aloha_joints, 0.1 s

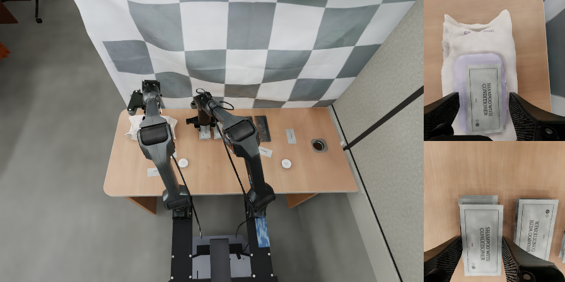R joints 30 124 -91 1 64 27, 359 59 37, 0 0 -100, 6 -100 0, 45. L joints 12 111 -88 15 69 -75, 373 304 103, 1 23 -97, 99 -11 -2, 60. Camera -174 29 940, 46 0 -89, -1 -100 0
[0.211, 1.943, -1.539, 0.261, 1.199, -1.301, 0.60, 0.530, 2.171, -1.591, 0.014, 1.122, 0.472, 0.46]

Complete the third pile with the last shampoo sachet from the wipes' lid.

[0.184, 1.955, -1.526, 0.296, 1.202, -1.329, 0.61, 0.531, 2.204, -1.626, 0.014, 1.129, 0.484, 0.35]
